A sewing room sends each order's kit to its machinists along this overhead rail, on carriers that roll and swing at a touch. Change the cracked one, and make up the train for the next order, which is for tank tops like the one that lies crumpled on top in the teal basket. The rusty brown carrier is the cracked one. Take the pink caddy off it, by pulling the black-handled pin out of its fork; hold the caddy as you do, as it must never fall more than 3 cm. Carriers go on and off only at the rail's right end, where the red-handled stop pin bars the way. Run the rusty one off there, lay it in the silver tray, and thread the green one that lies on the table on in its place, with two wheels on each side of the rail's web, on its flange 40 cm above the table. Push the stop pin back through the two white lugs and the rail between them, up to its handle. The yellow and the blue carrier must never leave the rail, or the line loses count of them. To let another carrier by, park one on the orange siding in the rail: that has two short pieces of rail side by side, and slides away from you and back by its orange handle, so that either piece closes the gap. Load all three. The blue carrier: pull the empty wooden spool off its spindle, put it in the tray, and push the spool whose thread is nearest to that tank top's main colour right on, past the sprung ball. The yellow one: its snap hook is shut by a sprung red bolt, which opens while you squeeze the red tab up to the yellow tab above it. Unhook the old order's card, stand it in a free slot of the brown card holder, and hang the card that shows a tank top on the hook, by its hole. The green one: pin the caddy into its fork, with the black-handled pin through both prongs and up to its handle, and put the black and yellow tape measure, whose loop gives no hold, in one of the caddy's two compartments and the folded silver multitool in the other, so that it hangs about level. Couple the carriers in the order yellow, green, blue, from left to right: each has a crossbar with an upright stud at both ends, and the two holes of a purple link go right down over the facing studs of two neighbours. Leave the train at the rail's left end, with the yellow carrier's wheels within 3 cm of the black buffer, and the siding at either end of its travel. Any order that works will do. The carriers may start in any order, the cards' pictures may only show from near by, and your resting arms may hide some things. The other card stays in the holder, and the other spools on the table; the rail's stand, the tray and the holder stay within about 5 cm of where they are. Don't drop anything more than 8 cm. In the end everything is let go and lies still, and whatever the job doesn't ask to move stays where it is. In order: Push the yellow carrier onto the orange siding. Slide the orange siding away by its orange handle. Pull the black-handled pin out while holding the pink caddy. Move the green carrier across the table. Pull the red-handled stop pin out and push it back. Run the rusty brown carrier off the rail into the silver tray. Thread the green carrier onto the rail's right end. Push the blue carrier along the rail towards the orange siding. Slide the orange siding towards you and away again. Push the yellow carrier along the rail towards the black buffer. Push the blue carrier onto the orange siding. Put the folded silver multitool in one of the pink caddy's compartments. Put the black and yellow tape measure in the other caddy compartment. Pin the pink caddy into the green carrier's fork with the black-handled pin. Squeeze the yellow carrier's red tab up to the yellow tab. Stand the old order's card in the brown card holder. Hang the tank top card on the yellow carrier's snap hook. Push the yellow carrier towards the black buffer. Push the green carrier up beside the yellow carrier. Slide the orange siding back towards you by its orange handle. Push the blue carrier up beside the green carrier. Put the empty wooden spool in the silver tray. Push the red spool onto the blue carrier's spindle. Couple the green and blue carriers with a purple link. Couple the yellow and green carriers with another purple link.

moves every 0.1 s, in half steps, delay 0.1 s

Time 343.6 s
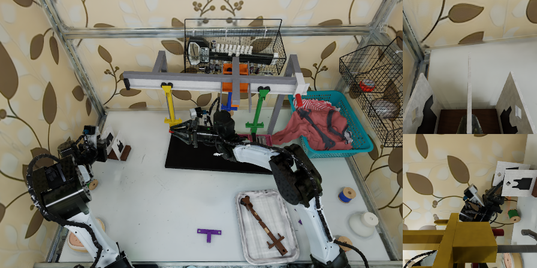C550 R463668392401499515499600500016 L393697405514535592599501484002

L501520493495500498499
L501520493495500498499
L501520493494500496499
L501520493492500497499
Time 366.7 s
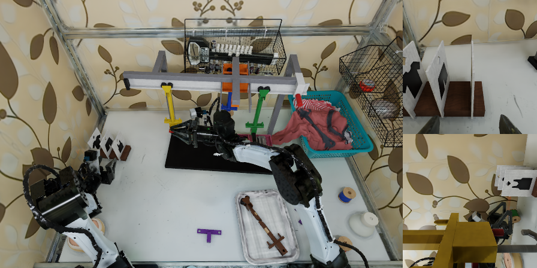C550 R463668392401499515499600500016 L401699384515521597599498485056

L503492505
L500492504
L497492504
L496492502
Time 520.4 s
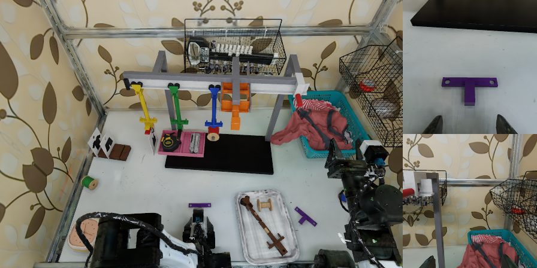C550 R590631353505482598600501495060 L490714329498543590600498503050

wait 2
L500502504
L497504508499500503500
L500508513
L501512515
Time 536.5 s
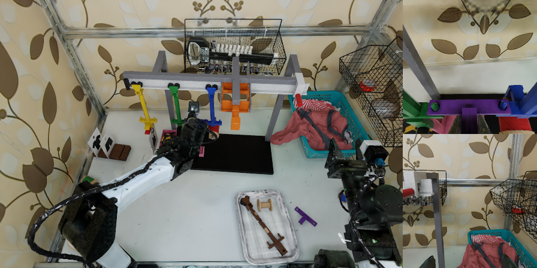C550 R590631353505482598600501495060 L488661395505538592600500494014

L498500492
L497500493
L497500493
L497500493
L497500495
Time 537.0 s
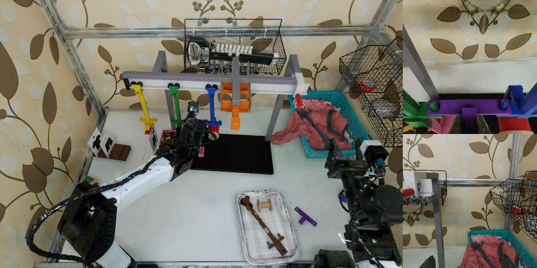C550 R590631353505482598600501495060 L488661395506538592600499494014

hold
hold
hold
hold
hold
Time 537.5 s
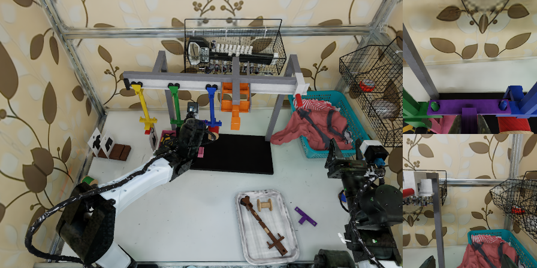C550 R590631353505482598600501495060 L488661394506539592600499494014

hold
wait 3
L500500500501500502523
L500500500501500502523
L500498500500500500519
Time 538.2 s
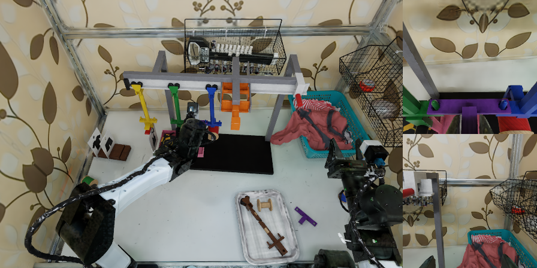C550 R590631353505482598600501495060 L487662394506540591600500494035

L502492504
L504488505
L504486505
L504486505
L503486505
L503488505
L504488505
L504488503
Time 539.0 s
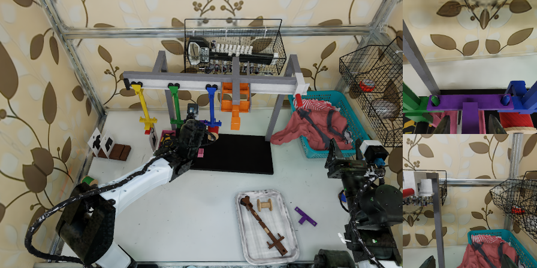C550 R590631353505482598600501495060 L487663394506541591600500494035

L502490504
L502490504
L501492502
L501494502
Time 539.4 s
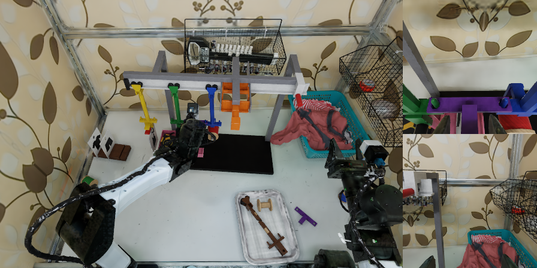C550 R590631353505482598600501495060 L487661394506539592600499494036

hold
hold
hold
R498512496493502503490 L501502493499500503500
R497524493487504506490 L503504488497500504500
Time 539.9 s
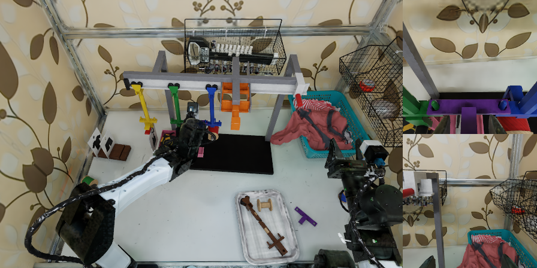C550 R590631353505482598600501495056 L488661394506539592600499494036

R494554483471512514495 L500502478
R495578476459520520500 L495498471
R501612466442530528500 L492494461498498505500
R516632459431542531500 L491496453496498506500
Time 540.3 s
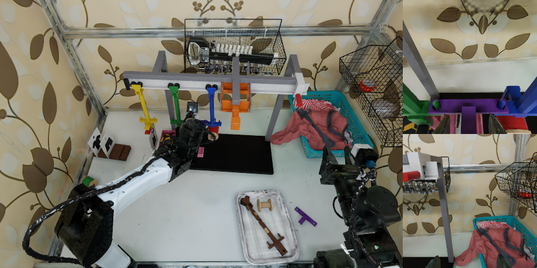C550 R584641351505499600600508495051 L488658393507537592600498493036

R525648450422550531500 L488502439493498508500
R531658445419556530500 L484510430491496509500
R532664442416558528500 L485508423490496507500
R531664436417558527500 L486504420491498504500
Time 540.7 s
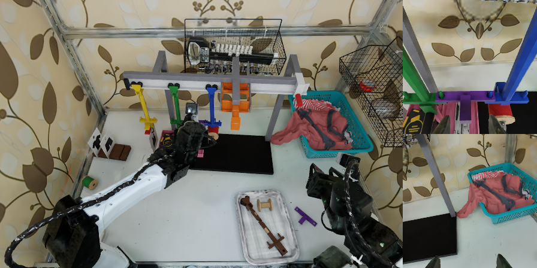C550 R581663345516540590595518475051 L488652384508536593600497492036

R526654430421554530500 L484516443492496506500
R518644427425552532500 L483530466491496509500
R507638428426548536500 L484542486490494512500
R497640430424544537500 L488548488488496512500
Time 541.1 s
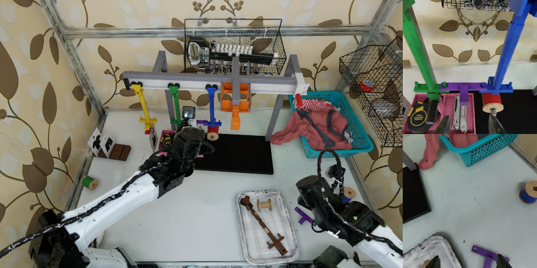C550 R583684338527571565585514450051 L488648379509534594600495492036

R490630434430538534500 L490546489489496510500
R486622435435530531500 L490544489489498510500
R485588447452522525500 L494536492491498509500
R487562460465516519500 L497520495494498505500
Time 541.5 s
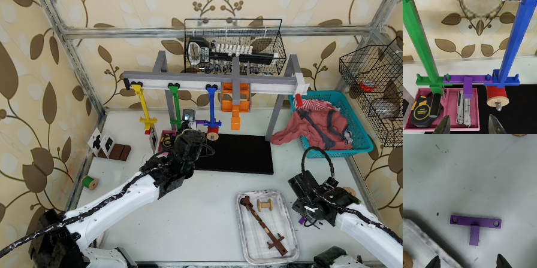C550 R583707329523594526570503429051 L486653378507538592600498493036

R488532475480510514500 L501508497
R495518480487506506500 L502504499
R500510482490504503500
R505508482490502498500
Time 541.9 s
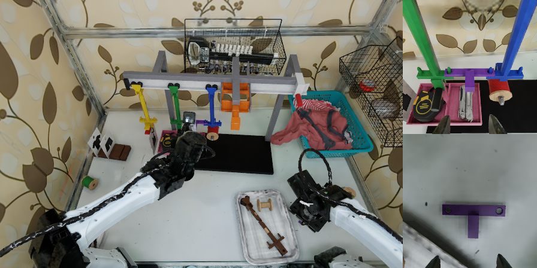C550 R580710328517596521568504427051 L486654377506540592600499494036

R507506483492502497500
R509506482491502495500
R508506485494502496500
R509504487494502496500 L501496502
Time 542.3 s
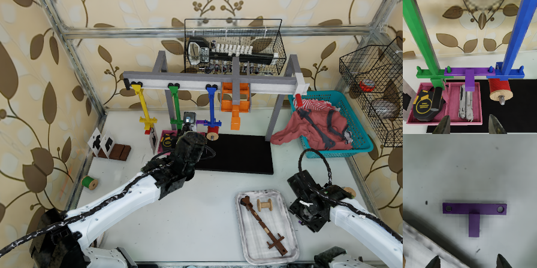C550 R580710327517596520567504426051 L486654377506540591600500494036

R508504489494500496500 L501496502
R505500493 L501496502
L501496502
L501496502
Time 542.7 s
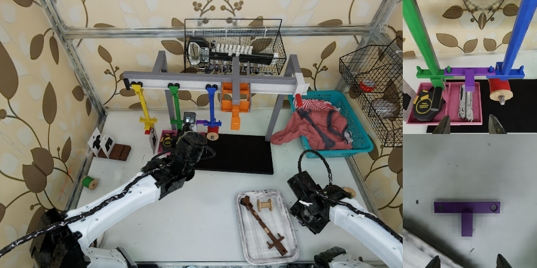C550 R581711326518597517567501426051 L486654377506540591600500494036

L501496502
R499498503 L501496502
R500498504 L501496502
R500498504 L501496502
R499498503 L501496502
R499498503 L501496502
R500498504 L501496502
R500498504 L500496500
R500498504 L502496499
L502496499
R499498503
R499498503
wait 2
R500502504
R500506504502498499500
R503514505
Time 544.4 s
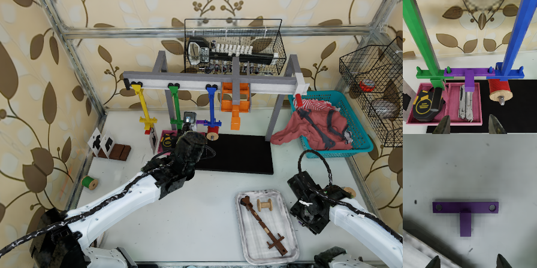C550 R581711326518597518567501426051 L486654377506540592600500494036

R504522505
R505536502
R509544500
R508546503
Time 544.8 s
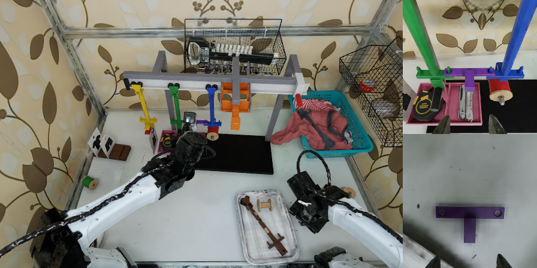C550 R581713327519597518568501426051 L486654377506540592600500494036

R508546507
R506540508501498502500
R505536506
R503528505
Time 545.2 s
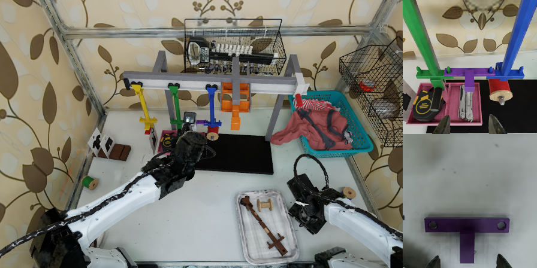C550 R583720328519596518568500426051 L486654377506540592600499494036

R499524503
R499518498
R499514494
R500512491
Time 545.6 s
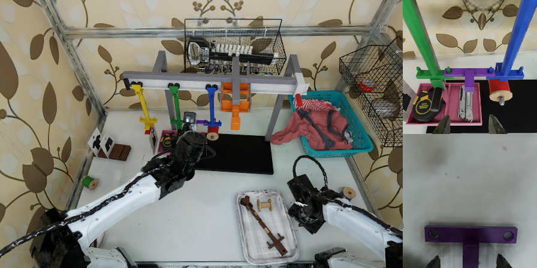C550 R583721330519596519568501427051 L486654377506540592600499494036

R501512488
R501512488
R501512488
R501508488
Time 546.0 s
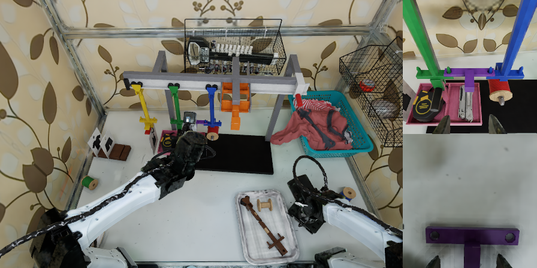C550 R583722329519596519568501427051 L486654377506540592600499494036

R499506494
R498502496
hold
hold
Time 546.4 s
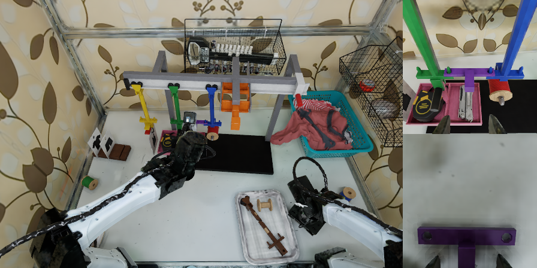C550 R583722329519597518568500427051 L486654377506540592600499494036

R497500499500502500460
R497500499500502500460
R500500500500502500468
R500500500500502500487
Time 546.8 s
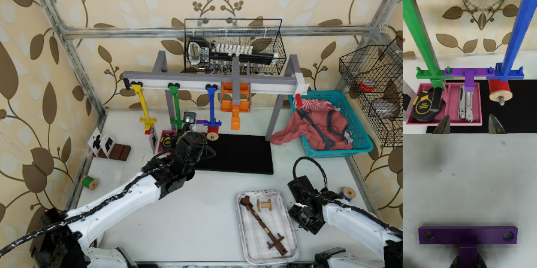C550 R583722329518597518568500427014 L486654377506540592600499494036

R500500500500502500487
R498500501500502500488
hold
hold
hold
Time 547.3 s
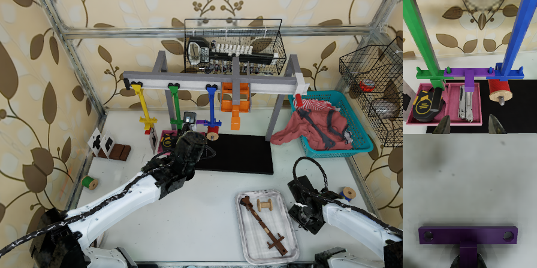C550 R583722329519597518568501426014 L486654377506540592600499494036

hold
hold
R500484500 L485496496504500500500
R500466500 L471490492509498500500
R487440511498498501490 L439480476516496501500
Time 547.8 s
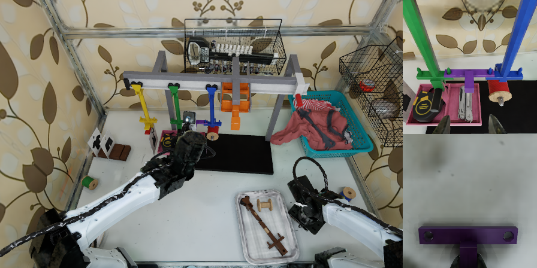C550 R584722328519597516567499426014 L485652376507537593600498494036

R473416527501494502490 L413478467522492505500
R435422554498486501490 L382468455530488507500
R405440566494480501490 L366456449537486507500
R396464564488482499490 L358448447541484507500
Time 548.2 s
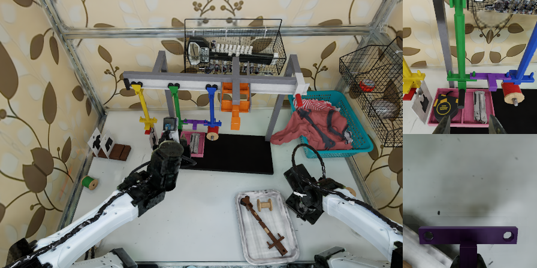C550 R574710337516597519573501431014 L469645369503523597600497497036

R399476558491486500490 L356446446542486509500
R412476547497490499490 L365450446541488511500
R417480540500492500490 L374456448539492512500
R421488534499492498490 L399466456533498513500
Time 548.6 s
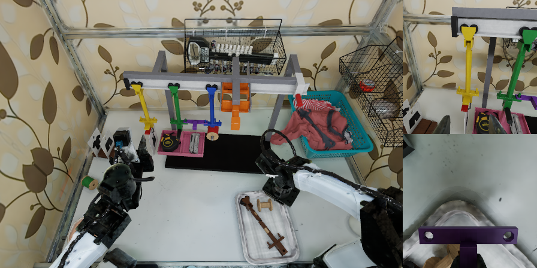C550 R558708346515597516578498438014 L440632357489496599599494511036

R422490531499492498490 L419472462527504514500
R416494529499492498490 L457492481515512513500
R414496529501492497490 L485504492508516512500
R402502528502492499490 L512516507501520506500
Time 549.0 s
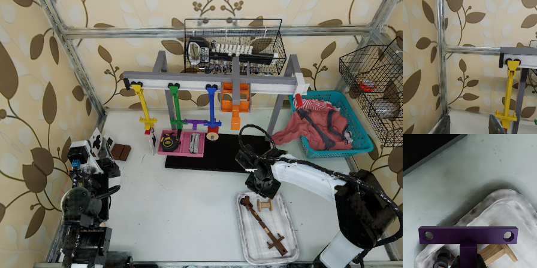C550 R543709352515598516582498442014 L423624349481478596598497519036

R393506527502492499490 L524522513495520504500
R385508525504492498490 L520524513495514503500
R382510522506492499490 L512524512494508501500
R391512518506492499490 L508524512495506498500
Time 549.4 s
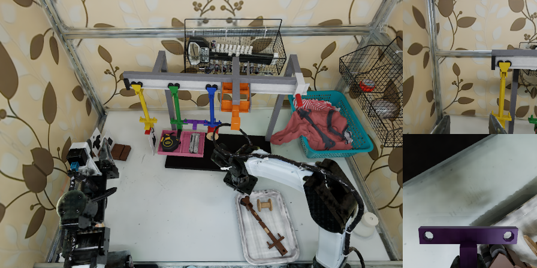C550 R523712356512598518585499447014 L426624349488477597599499512036

R401512515508494498490 L505526511493504499500
R430518512507496497490 L503522510495502498500
R455526508507498497490 L502516508
R486536507505500496490 L499510507
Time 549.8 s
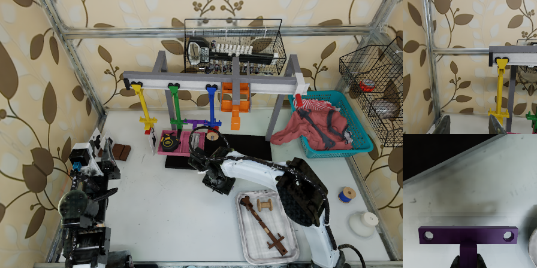C550 R509716357510597520587501451014 L427626350489479597599499511036

R496540511505500497490 L497506504
R500534513507500497490 L497502504
R504528509505500496490
R504516509505500496490
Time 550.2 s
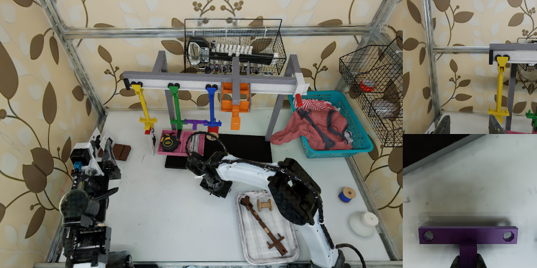C550 R508721357510597520587501450014 L427627351489479597599499511036

R504508509505500496490
R508504507505500496490
R508504507505500496490
R509504505504500494490
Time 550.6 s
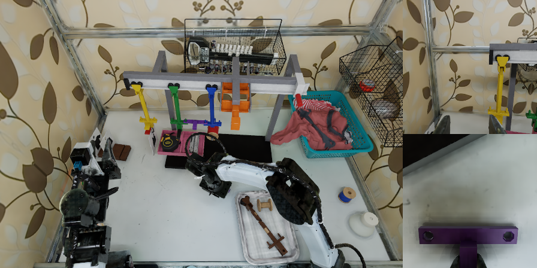C550 R507722358509597521587502450014 L427627351489480597599499511036

R509504505504500494490
R509504505504500494490
R506504504
R504502500
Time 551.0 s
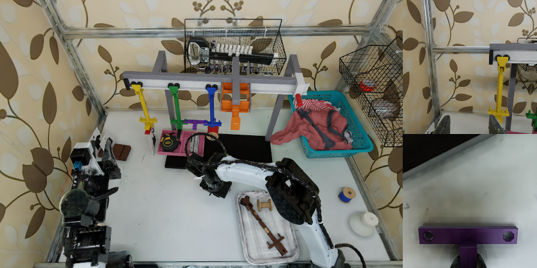C550 R508722359511597523587501450014 L427627351489480597599499511036

hold
hold
hold
R501500497498500501530
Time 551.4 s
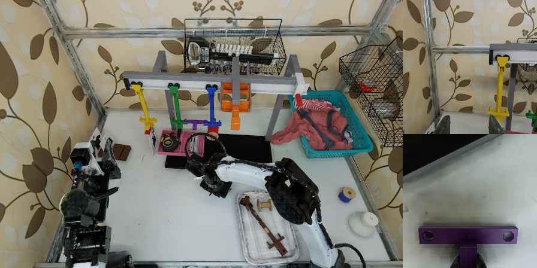C550 R508722359512597523587501450014 L427627351489480597599499511036

R501500497498500501530
R501500497498500501523
hold
hold
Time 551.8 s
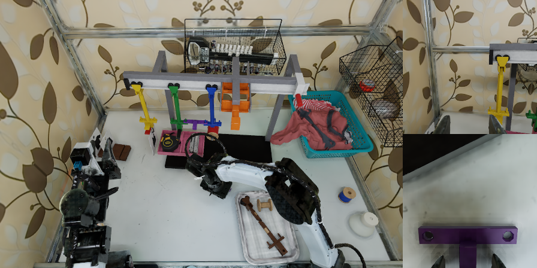C550 R509723359512597523587501450042 L427627351489480597599499511036

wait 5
R496484497 L511512504498504501515
R494472496 L522524509496508500515
R490454494 L547552519492514502508
R483436493 L566572526487518502500
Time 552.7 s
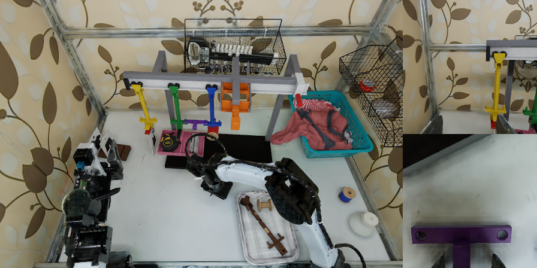C550 R510722358514597521587498450042 L430631352494482598600499505050

R499422489510496502500 L584596530482522504500
R518414482515492499500 L588608530480520505500
R554394487532490493500 L592610524481518507500
R579380497547488491500 L595608521481518507500
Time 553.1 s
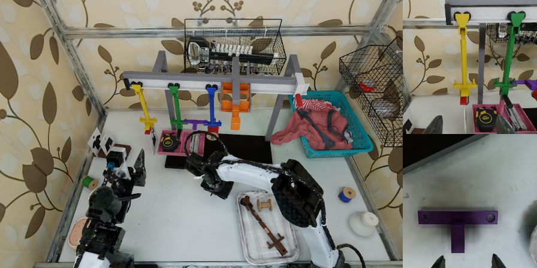C550 R512713354515596525588499452042 L448652358513498599599500487050

R600370509560486486500 L595598512483516506500
R605364520571482486500 L595592507484514503500
R608358525577482485500 L598588499486514503500
R611356526581482483500 L597588497485514501500
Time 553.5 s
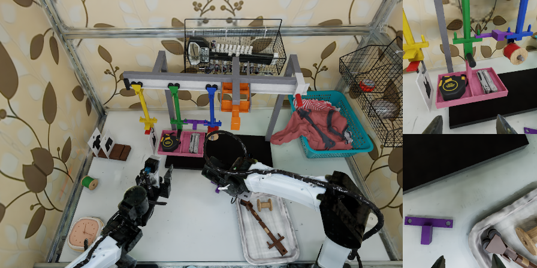C550 R531696352519585549591504458042 L468675359527517595596503472050

R612352528582482482500 L598584492486512498500
R613348527582482480500 L601582489485512496500
R612344525581482479500 L606574484488512493500
R614342525583484478500 L609572487488510490500
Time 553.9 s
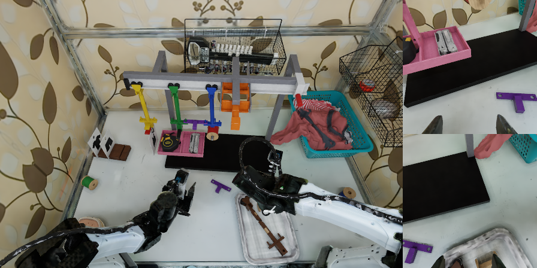C550 R550677352517561578595510472042 L485699354536537585591506459050

R617340521582486476500 L606554493492508488500
R615336517582486476500 L601542498495506485500
R611328513581484474500 L575520504499502485500
R603326510580480472500 L555512504500500487500
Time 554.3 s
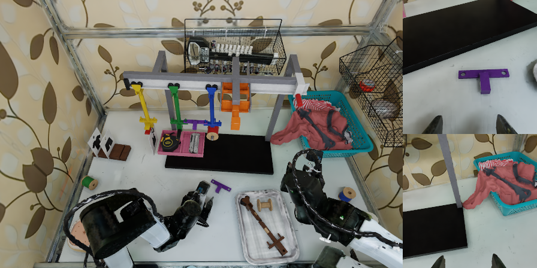C550 R573659353518527595597511479042 L501714350543545578587502451050

R582334504575474472500 L530496507504496489500
R559346502568468471500 L518488509505496491500
R521372501556464473500 L510484511505494493500
R491392500549460476500 L508486512505496496500
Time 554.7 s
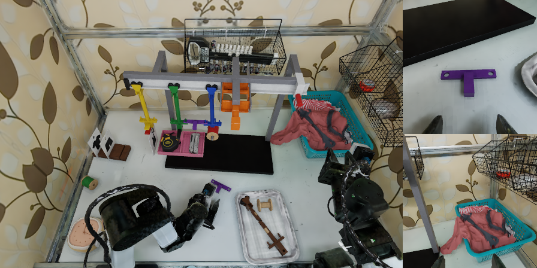C550 R595641353523499597597507477042 L503714350545544578587499451050

R462418499536462483500 L505490511503496496500
R462436494530470488500 L507490510
R467444492524478490500 L504492509
R478450491521486492500 L501496506
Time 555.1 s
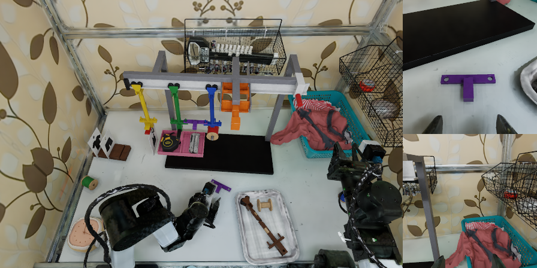C550 R592637354509491599600504491042 L504713351545542579587498452050

R484454490520492495500
R490454489520496495500
R495458489518498496500
R496466491514498497500
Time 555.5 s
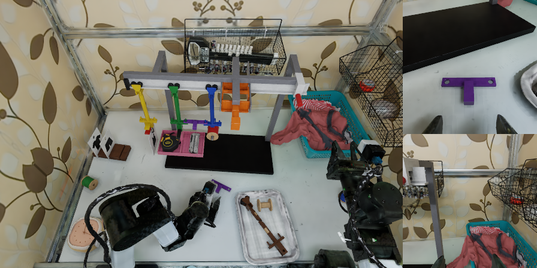C550 R591634354507486599600502494042 L504713351544542579588498452050

R497478495508498498500
R499488498
R500496500
R502496499
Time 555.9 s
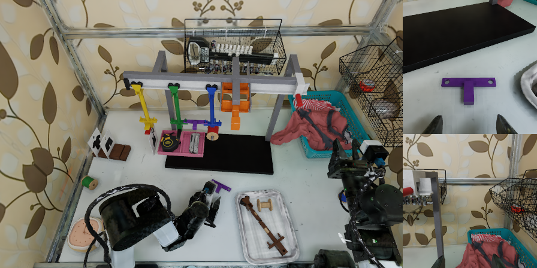C550 R590631353505482598600502495042 L504713351544542579588498452050

hold
hold
hold
hold
hold
